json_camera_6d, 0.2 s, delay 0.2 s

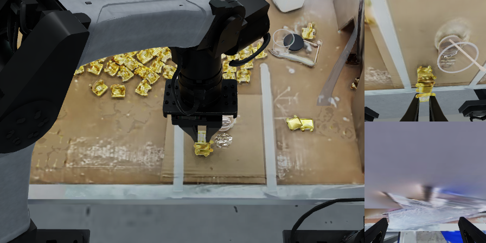R 534 9 523, 3 -51 86, 100 -1 -4, 94. L 30 20 726, 5 65 76, 100 2 -8, 15. Camera 721, -1 -43 -90
{"right": {"position": [0.534, 0.009, 0.523], "rotation": [-0.030, -0.862, -0.506, 0.999, -0.008, -0.044], "gripper": 0.094}, "left": {"position": [0.030, 0.020, 0.726], "rotation": [0.064, -0.759, 0.647, 0.997, 0.017, -0.079], "gripper": 0.015}}

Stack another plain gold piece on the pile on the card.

{"right": {"position": [0.534, 0.009, 0.523], "rotation": [-0.029, -0.861, -0.507, 0.999, -0.008, -0.043], "gripper": 0.095}, "left": {"position": [0.033, 0.021, 0.728], "rotation": [0.072, -0.775, 0.628, 0.990, -0.020, -0.139], "gripper": 0.010}}
